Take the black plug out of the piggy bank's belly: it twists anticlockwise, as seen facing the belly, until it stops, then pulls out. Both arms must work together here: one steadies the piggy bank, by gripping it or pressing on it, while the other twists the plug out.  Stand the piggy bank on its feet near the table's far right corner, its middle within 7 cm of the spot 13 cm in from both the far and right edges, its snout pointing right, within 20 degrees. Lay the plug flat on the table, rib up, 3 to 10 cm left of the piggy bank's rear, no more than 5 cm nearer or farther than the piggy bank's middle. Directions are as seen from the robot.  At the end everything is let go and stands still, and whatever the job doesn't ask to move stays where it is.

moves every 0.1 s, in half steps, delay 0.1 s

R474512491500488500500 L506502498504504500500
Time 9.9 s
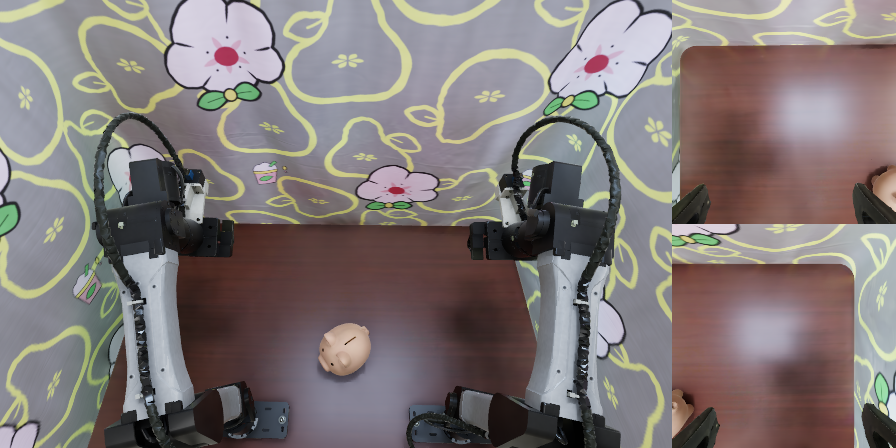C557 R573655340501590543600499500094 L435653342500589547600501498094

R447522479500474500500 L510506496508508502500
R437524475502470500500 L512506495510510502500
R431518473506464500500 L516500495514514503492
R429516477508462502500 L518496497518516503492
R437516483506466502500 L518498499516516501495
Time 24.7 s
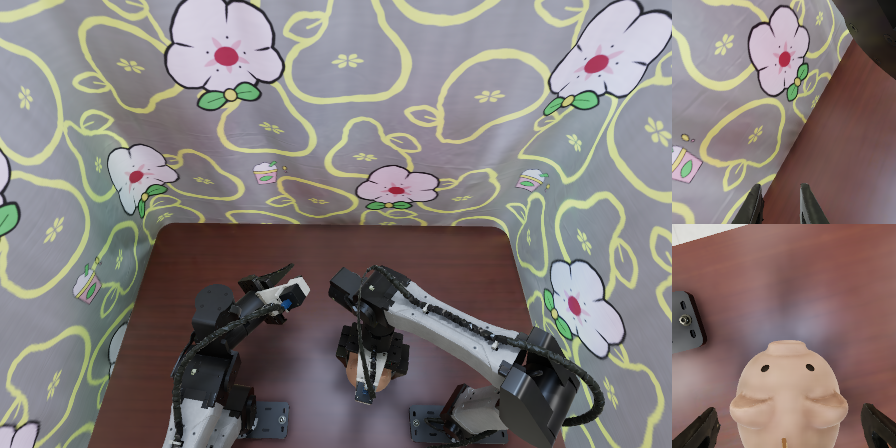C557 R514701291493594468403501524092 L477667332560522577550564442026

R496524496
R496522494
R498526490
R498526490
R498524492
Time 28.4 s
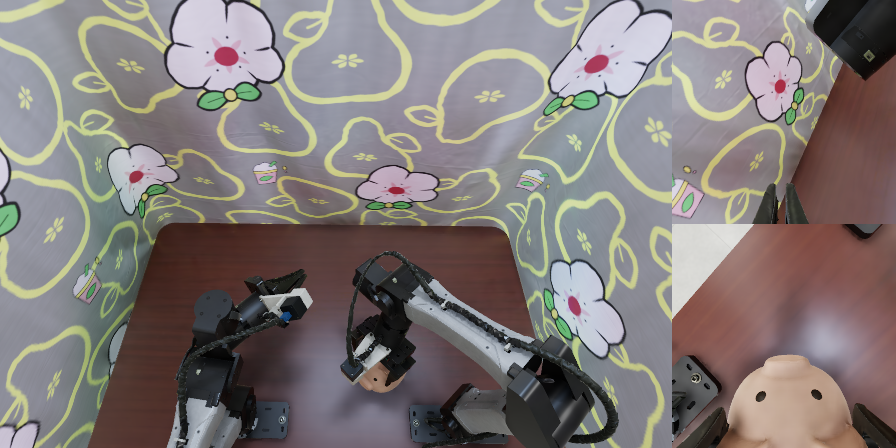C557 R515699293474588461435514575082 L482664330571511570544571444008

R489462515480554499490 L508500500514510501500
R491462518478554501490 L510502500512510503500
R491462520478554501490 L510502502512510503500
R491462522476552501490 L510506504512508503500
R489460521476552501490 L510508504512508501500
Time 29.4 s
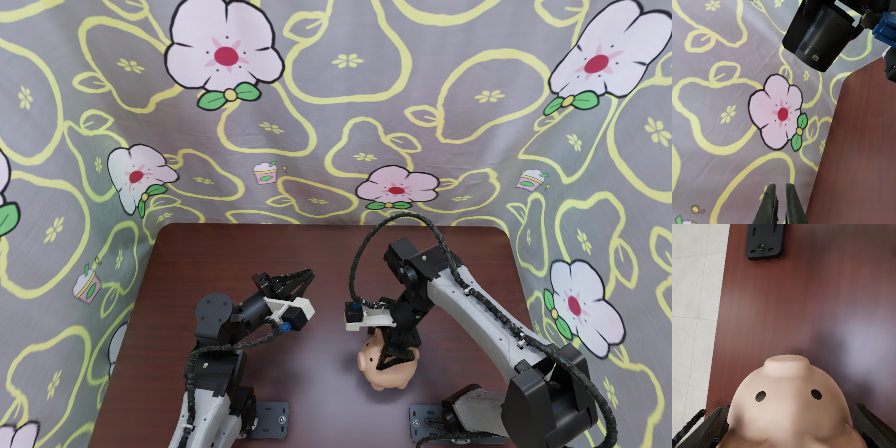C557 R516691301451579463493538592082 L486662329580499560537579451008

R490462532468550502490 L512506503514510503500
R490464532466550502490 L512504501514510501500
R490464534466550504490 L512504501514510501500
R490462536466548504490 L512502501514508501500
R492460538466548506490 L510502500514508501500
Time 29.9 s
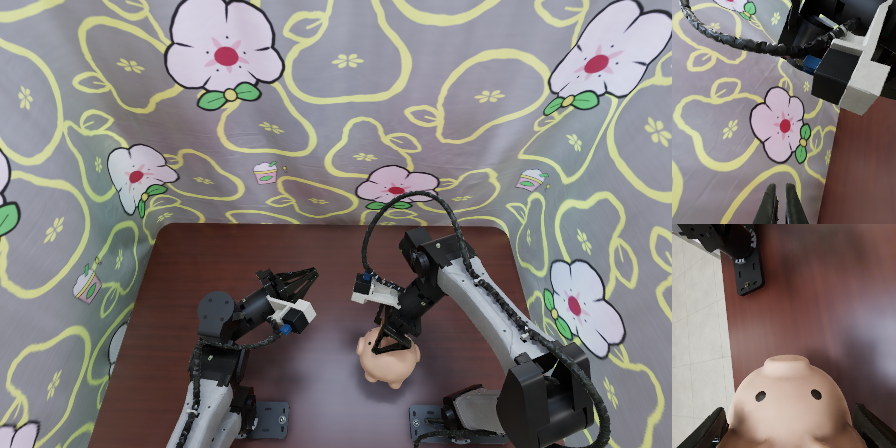C557 R517687307441573467520553582082 L488662330583495555535582455008

R492460540466548506490 L512502501514510503500
R492460540464548506490 L512504501514510503500
R492460542462546508490 L514506501514510503500
R492460546462546508490 L514504501514510501500
R494460546461546510490 L514504499514510501500
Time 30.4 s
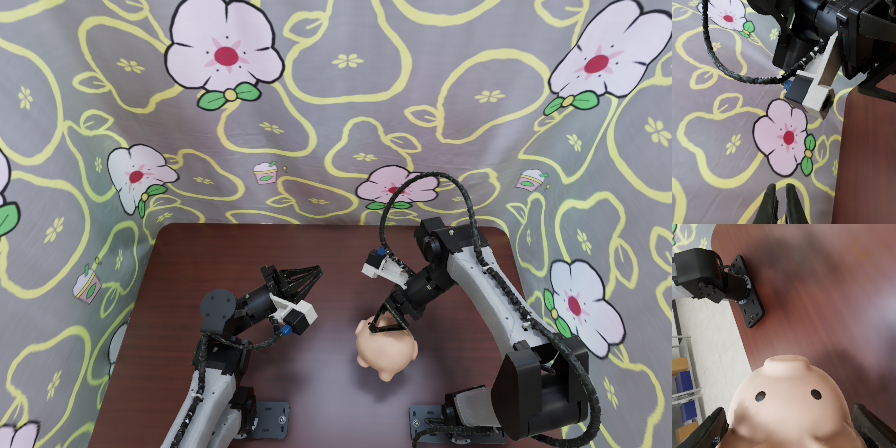C557 R518683313432567471538567564082 L490661330586491550532586459008

R494458548461546510490 L512504499514508501500
R494456548461546512490 L514502499514508501500
R493456552459544512490 L514502499514508503500
R493456554459544512490 L512504501514508503500
R495456556459544514490 L512504503514508503500
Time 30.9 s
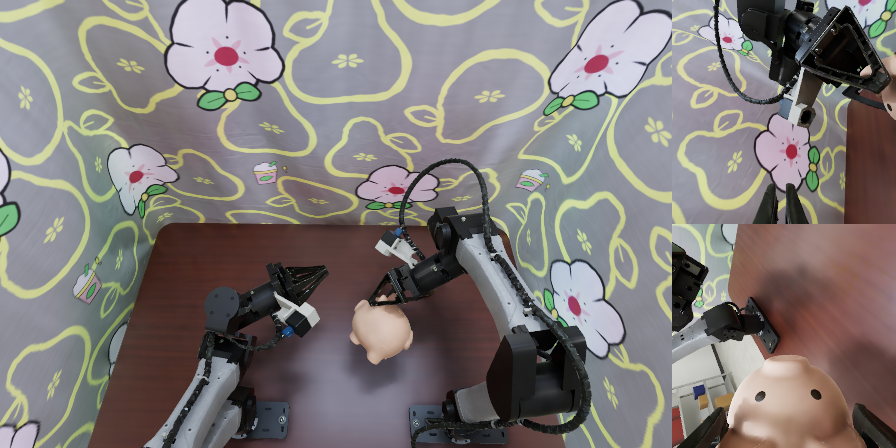C557 R519678323422559478551580532082 L493660330590488542528589464008

R495456558459544516490 L514502503514508501500
R497456560459542516490 L514500501516508501500
R497454564457542518490 L514496501516508501500
R497454566457540518490 L512494501516508501500
R499452566457540520490 L514492501518508501500
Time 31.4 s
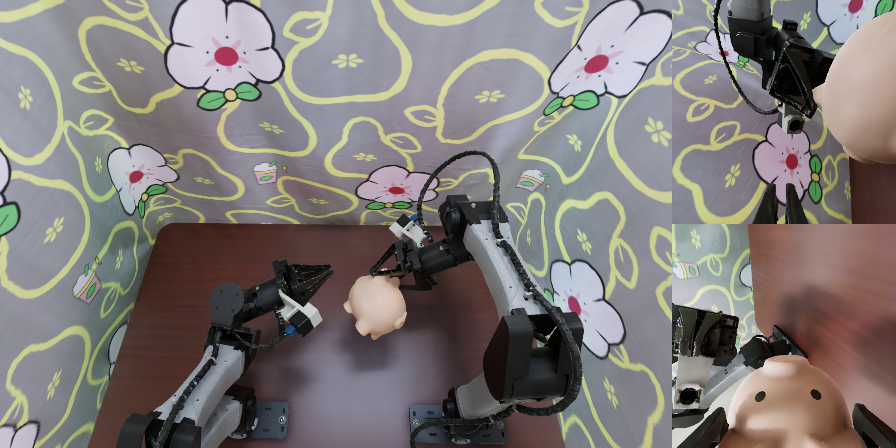C557 R520672333414550487551586499082 L496662330593487535525591468008

R499454566461538520490 L514492503516508501500
R499458562465534520490 L514490505516506501500
R497462556471528519490 L512488505514504501500
R497466552477524517490 L514488507510502500500
R498468546481520515490 L514492509506500500500
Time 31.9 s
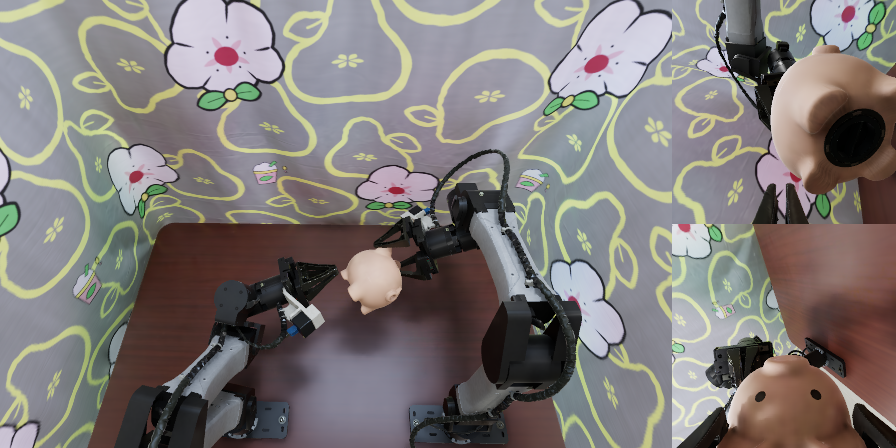C557 R521668341409542494542586470082 L498661330594484529523594474008

R498470542487516513490 L513496511
R498472540489514513490 L511500515
R498474538491512514490 L509500516
R498476538493512512490 L509500520498494498500
R498476538493510512490 L509502520498494500500
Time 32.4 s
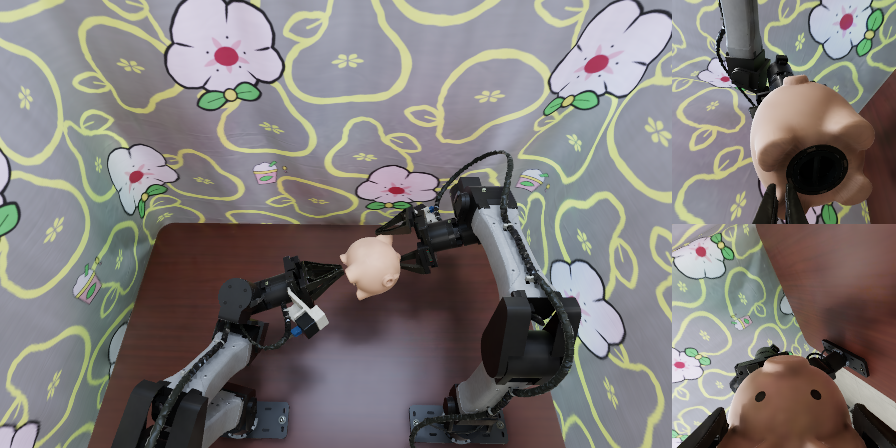C557 R521666345408539497537584459082 L500660329595484526523594476008

R496476532498508510490 L505502518498494500500
R497478528502506510490 L501500516498492500500
R497482522504504508490 L499502516498492500500
R497482520506502508490 L499502516496492500500
R497484518506502508490 L499502514496494500500
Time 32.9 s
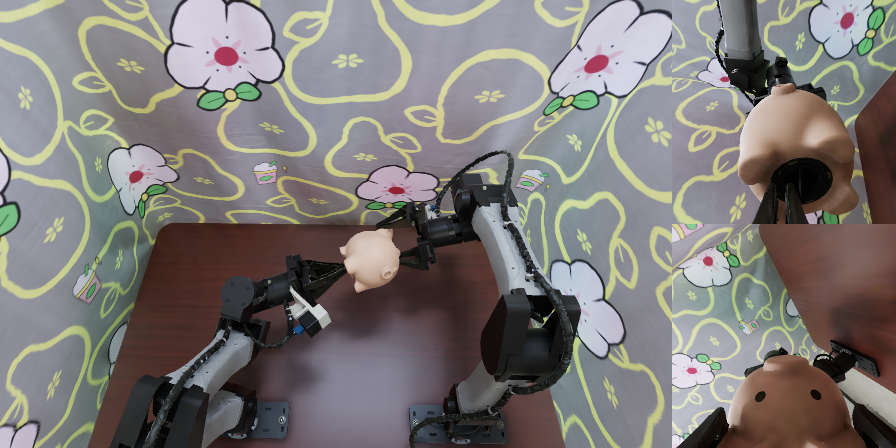C557 R521665347407538499534582455082 L501660330595484527523594476008

R497484518506502508490 L499502512496494500500
R499486516506502506490 L500502508
R499490512504500504490 L500502506
R500494506
hold
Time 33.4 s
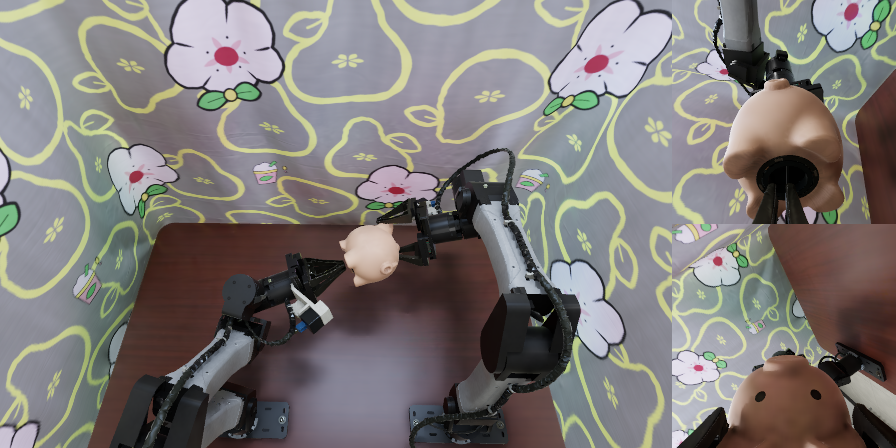C557 R521663349406534501531585456082 L501660332594484530524594475008

hold
hold
hold
hold
hold
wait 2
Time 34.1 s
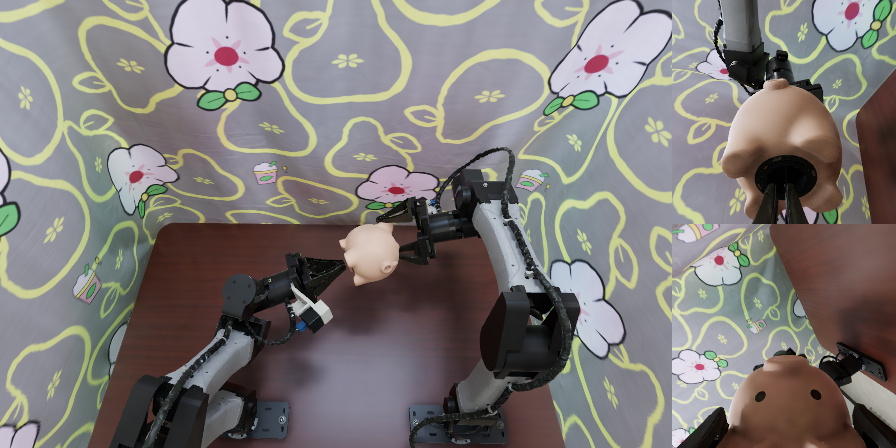C557 R521663349406534500531585456082 L501660332594484530524594475008

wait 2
L504500498504502500500
L506502498506502500500
L510500500506502500500
L512498501
L510494500
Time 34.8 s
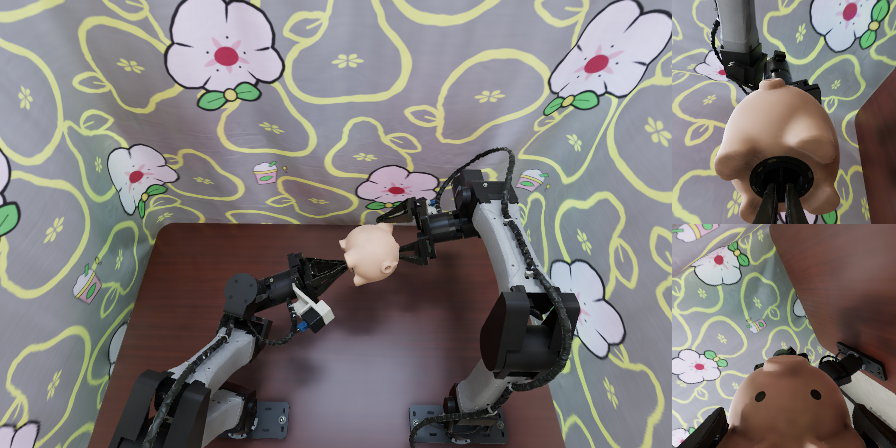C557 R521663349406534500531585456082 L502660332595485529523594476008

L504496502
hold
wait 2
L498500506500496498500
L498502508500492498500
L498502506498494498500
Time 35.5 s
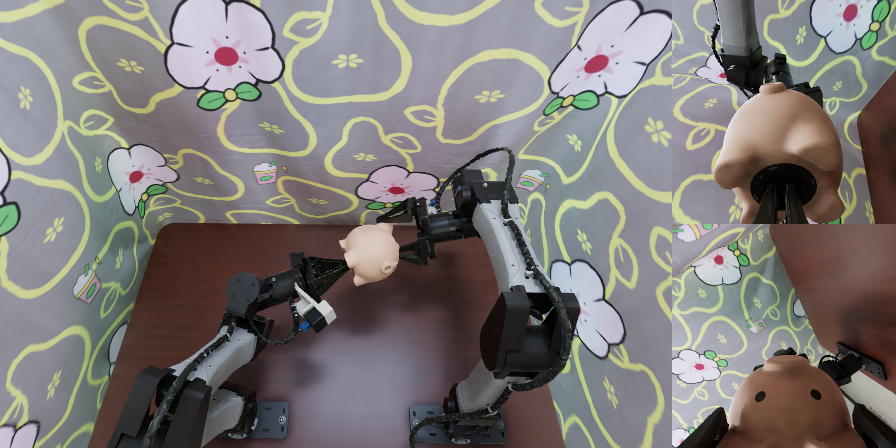C557 R521663349406534500531585456082 L503660332594484529523594477008

L498504504
L498504500
L498504500
L498506500
L500506498
L500506498
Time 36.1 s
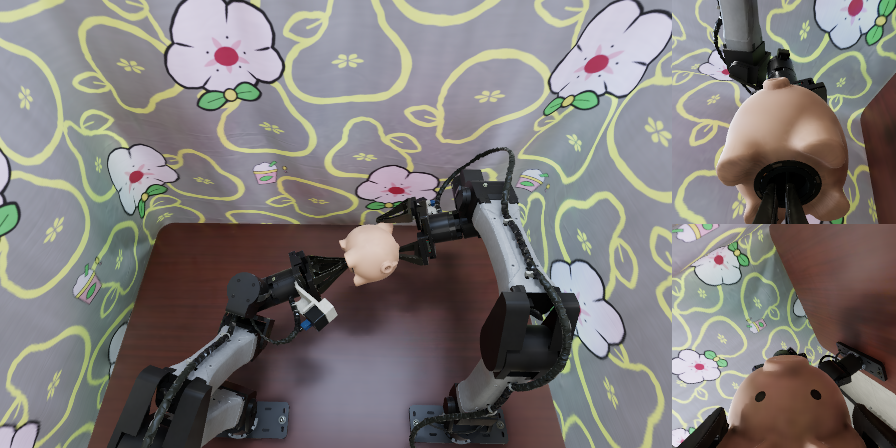C557 R521663349406534500531585456082 L503660333594483531524594478008

L500506498
L500506498
L500506498
L500506498
hold
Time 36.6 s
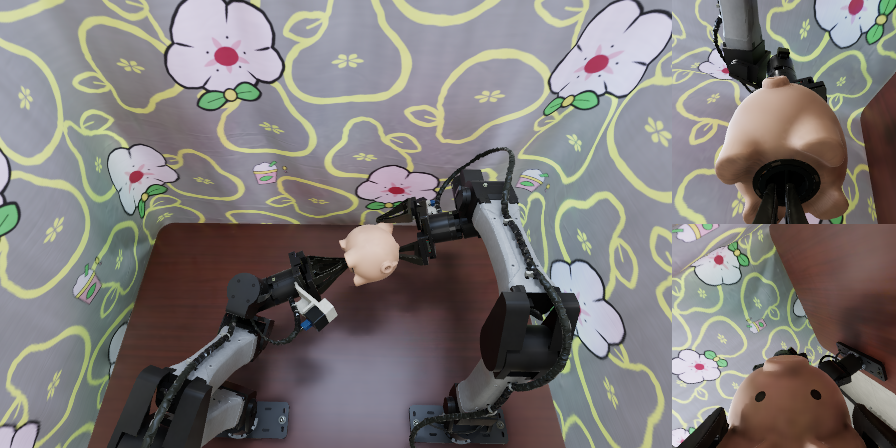C557 R521663349406534500531585456082 L503660333594483531524594477008

hold
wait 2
R494500500
R488500497502496500490
R490500498
R486502493
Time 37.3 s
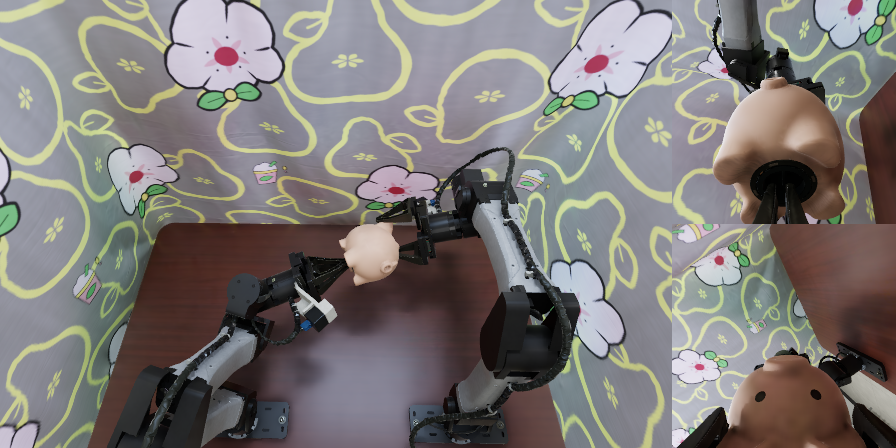C557 R520663349406534500531585457082 L503660333594483531525594477008

R482500493504494500490
R484502493
R490502494
R494500496
R494502496
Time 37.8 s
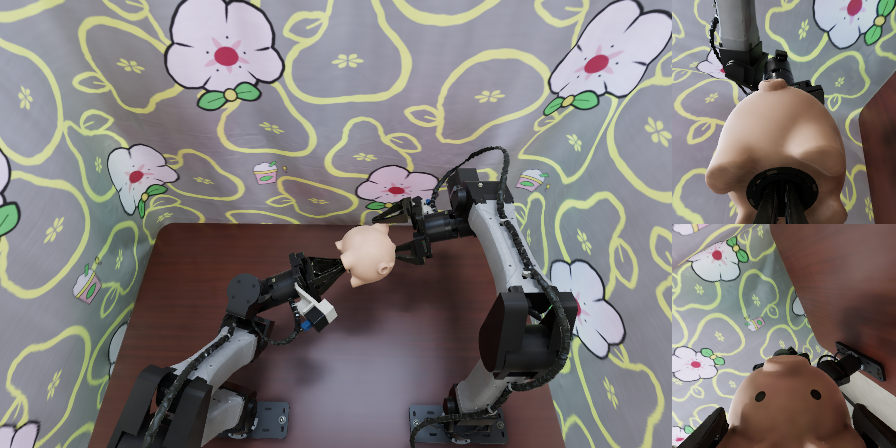C557 R518663349406534499532585459082 L503661333594483531524594477008

R496500496
R496500496
R496502496
R496500496
R496502496
R498502496
R498502496
R498500496
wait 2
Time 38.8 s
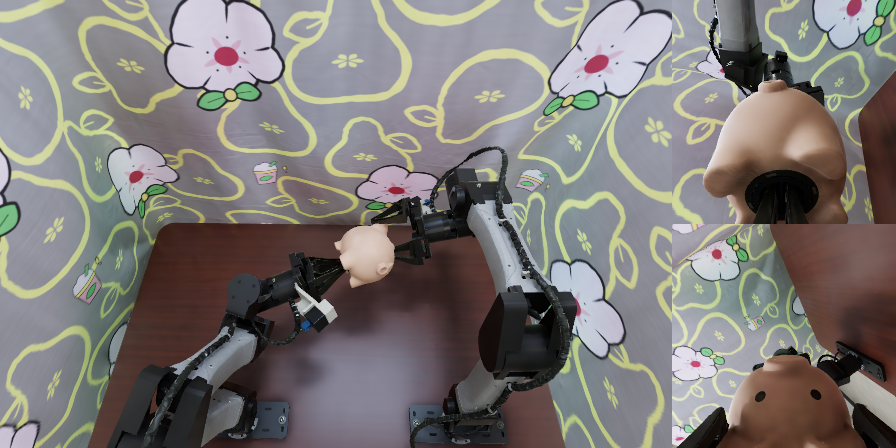C557 R518663349406534498532585459082 L503661333594484531524594476008

hold
L500498500502500500492
L500498500502500500492
hold
hold
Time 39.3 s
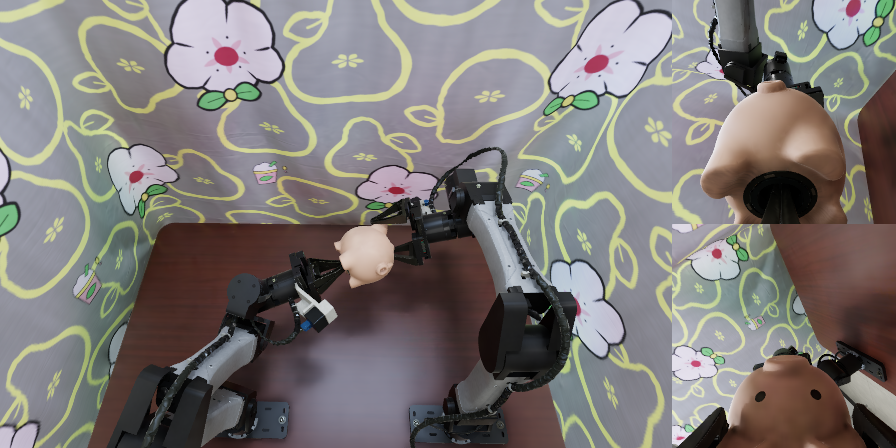C557 R518663348406534498531586459082 L503661333594484531524594476001

hold
L500496502484502495500
L500498502467506488500
L500498502439510479500
L500498502419514472500
L500498502405516467500
L500498502397518467500
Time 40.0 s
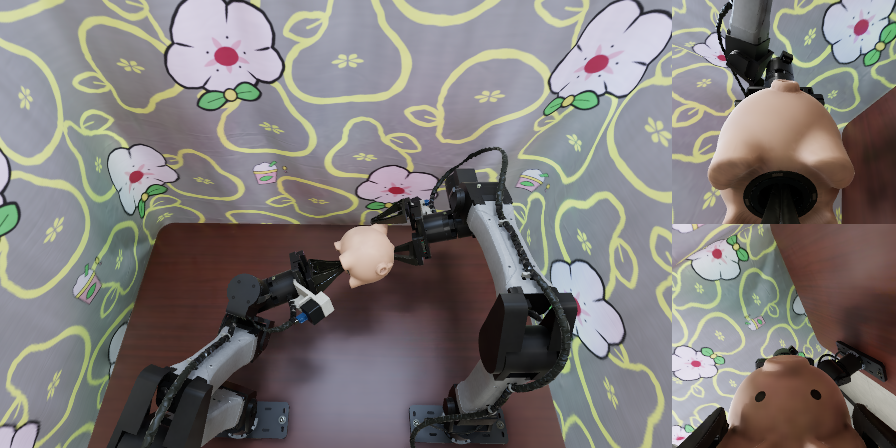C557 R518663348406534498531585458082 L503661333594483531530582452001

L500498502401518467500
L500500502407516469500
L500500502421514474500
L500500502433512479500
L500502502449508483500
